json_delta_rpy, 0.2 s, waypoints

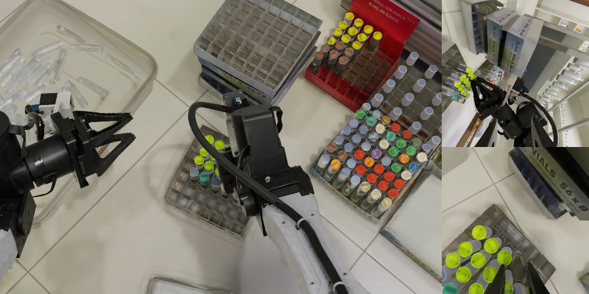R 354 -22 89, 46 28 -84, 51 -86 0, 22. L 313 144 210, 66 -72 -19, 35 8 93, 35. Camera 52 -58 970, 33 7 -94, 22 -98 0

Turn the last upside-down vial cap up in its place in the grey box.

{"right": {"position": {"x": 0.2, "y": -0.1, "z": 0.0}, "grip": 0.19}, "left": {"position": {"x": -0.1, "y": -0.1, "z": 0.0}, "rotation": {"roll": 0.0, "pitch": 0.0, "yaw": -0.1}, "grip": 0.39}}
